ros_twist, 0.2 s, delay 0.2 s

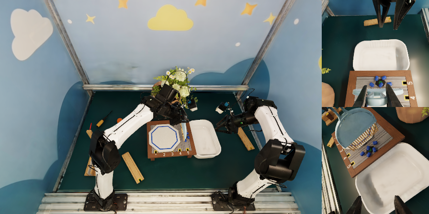R 310 -254 207, 12 69 -71, 83 -47 -31, 47. L 328 -80 256, 11 -76 -64, -99 -9 -7, 24. Camera -125 58 890, 64 -1 -77, 0 -100 2

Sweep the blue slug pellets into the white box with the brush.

right_twist: {linear: {x: 0.004, y: -0.030, z: -0.011}, angular: {x: -0.01, y: -0.20, z: 0.12}}
right_gripper: {position: 0.049}
left_twist: {linear: {x: -0.002, y: 0.000, z: -0.001}, angular: {x: -0.01, y: 0.00, z: 0.02}}
left_gripper: {position: 0.000}
